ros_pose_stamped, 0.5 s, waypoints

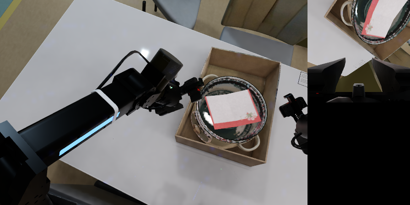R 417 -313 305, 36 -2 -93, 67 70 24, 59. L 394 -34 302, 28 -59 -76, -37 66 -65, 60. Camera 147 -7 919, 33 11 -94, 31 -95 0
right_pose: {position: {x: 0.4172, y: -0.3127, z: 0.3052}, orientation: {x: 0.380, y: 0.907, z: 0.061, w: 0.173}}
right_gripper: {position: 0.0586}
left_pose: {position: {x: 0.3935, y: -0.0337, z: 0.3024}, orientation: {x: -0.227, y: 0.910, z: -0.341, w: 0.068}}
left_gripper: {position: 0.0599}

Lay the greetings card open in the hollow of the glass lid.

right_pose: {position: {x: 0.4173, y: -0.3124, z: 0.3050}, orientation: {x: 0.380, y: 0.907, z: 0.061, w: 0.173}}
right_gripper: {position: 0.0599}
left_pose: {position: {x: 0.3962, y: -0.0316, z: 0.3099}, orientation: {x: -0.225, y: 0.908, z: -0.343, w: 0.079}}
left_gripper: {position: 0.0604}
